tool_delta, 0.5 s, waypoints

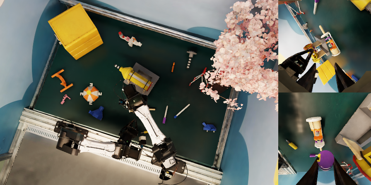R 21 1283 101, 18 98 6, 12 -8 99, 35. L -34 1295 0, 32 50 81, -53 80 -28, 49. Camera 1404, 0 99 13, 100 0 0

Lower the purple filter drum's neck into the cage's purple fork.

R495481535510491489465 L499501502501498502501
